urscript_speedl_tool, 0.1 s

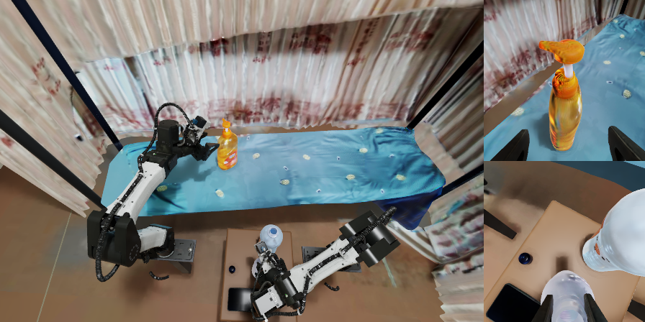R 91 892 160, -29 77 57, 89 -1 46, 27. L -103 682 546, 69 39 61, 67 -1 -75, 69. Camera 1385, 2 83 55, 100 -2 0

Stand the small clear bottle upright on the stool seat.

speedl(in_tool([0.000, 0.000, 0.000, 0.00, 0.00, 0.00]), a=5) # right
rq_move(255) # right
speedl(in_tool([0.007, -0.026, 0.067, 0.06, 0.05, 0.02]), a=5) # left
rq_move(66) # left
